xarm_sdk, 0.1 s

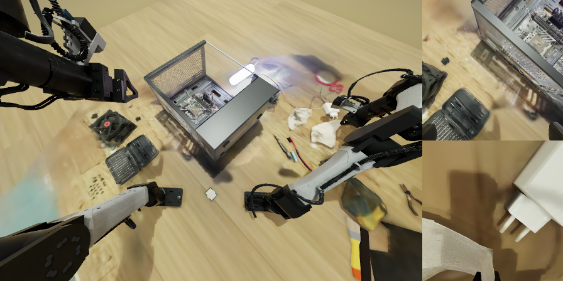R 369 -623 42, 11 -13 -99, 65 -74 17, 8. L 273 266 316, 47 -2 -88, -3 -100 1, 94. Camera 57 2 561, 35 3 -94, 5 -100 -2
right.set_servo_cartesian([369.3, -623.4, 41.8, 170.1, 0.4, 41.4])
right.set_gripper_position(76)
left.set_servo_cartesian([272.7, 266.5, 316.1, 179.4, -28.0, -1.3])
left.set_gripper_position(850)

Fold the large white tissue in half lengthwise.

right.set_servo_cartesian([372.8, -626.5, 62.4, 167.0, 0.4, 41.4])
right.set_gripper_position(27)
left.set_servo_cartesian([272.7, 266.4, 316.1, 179.4, -28.0, -1.3])
